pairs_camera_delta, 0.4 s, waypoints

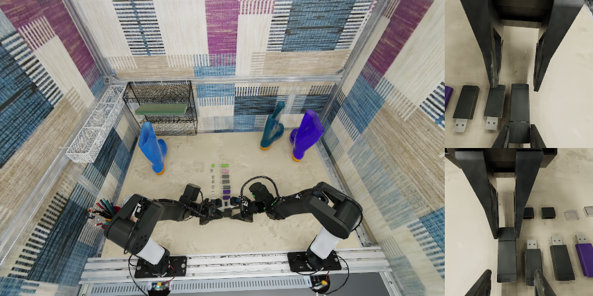R 46 301 867, -81 36 45, 2 -76 65, 40. L -12 309 866, 83 34 45, 6 74 -67, 18. Camera 896, -1 -64 -77

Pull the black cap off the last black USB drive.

R: position x=-7 y=+11 z=+1 rotation rx=-0.3 ry=-2.3 rz=-1.8 grip=-1 | L: position x=+4 y=+2 z=-1 rotation rx=+1.6 ry=+2.1 rz=+0.2 grip=-14
